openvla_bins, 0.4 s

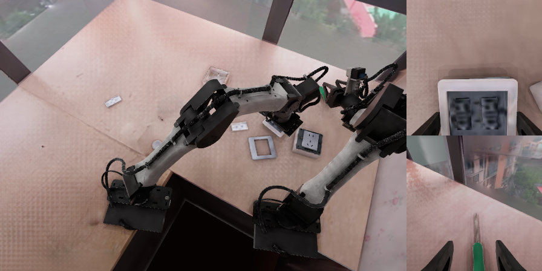R 483 -193 827, -23 -74 63, 97 -20 11, 50. L 278 -50 809, 24 21 95, 69 65 -32, 86. Camera 733, 0 -45 -90

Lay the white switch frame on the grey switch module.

128 128 128 128 128 128 135 129 127 127 129 129 127 189
